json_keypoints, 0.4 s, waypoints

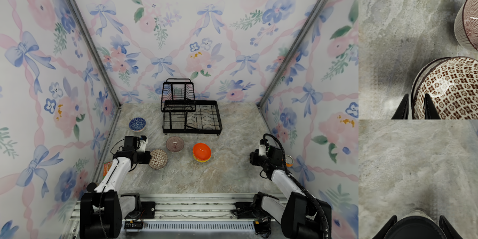R 275 -372 60, 69 -9 -72, -12 -99 0, 54. L 255 262 77, 42 -30 -86, -17 -95 25, 17. Camera -119 83 882, 63 0 -78, 0 -100 0
{"right": {"points": [192.0, -362.2, 146.0, 279.3, -335.7, 59.7, 270.1, -409.2, 59.7]}, "left": {"points": [204.5, 298.5, 180.2, 251.5, 244.5, 82.2, 257.8, 279.9, 72.7]}}

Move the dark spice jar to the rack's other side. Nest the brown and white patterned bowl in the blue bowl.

{"right": {"points": [191.9, -362.1, 145.7, 275.9, -362.5, 59.4, 273.5, -382.3, 59.4]}, "left": {"points": [204.4, 298.4, 180.6, 253.1, 252.1, 80.7, 256.5, 271.1, 75.6]}}
